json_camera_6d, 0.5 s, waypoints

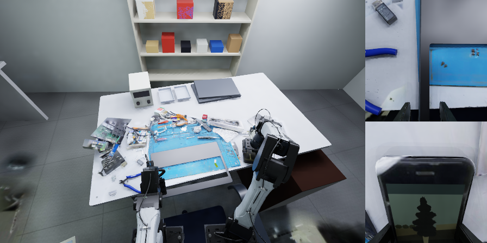R 374 171 889, -1 61 79, 99 14 -9, 67. L -130 290 744, -12 13 98, 98 -16 14, 36. Camera 806, 2 -63 -78
{"right": {"position": [0.374, 0.171, 0.889], "rotation": [0.167, -0.779, 0.604, 0.986, 0.139, -0.093], "gripper": 0.067}, "left": {"position": [-0.130, 0.290, 0.744], "rotation": [-0.181, -0.977, 0.109, 0.976, -0.165, 0.139], "gripper": 0.036}}

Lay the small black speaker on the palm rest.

{"right": {"position": [0.376, 0.163, 0.881], "rotation": [0.167, -0.782, 0.600, 0.986, 0.137, -0.095], "gripper": 0.026}, "left": {"position": [-0.162, 0.232, 0.748], "rotation": [-0.396, -0.918, 0.024, 0.880, -0.372, 0.295], "gripper": 0.036}}
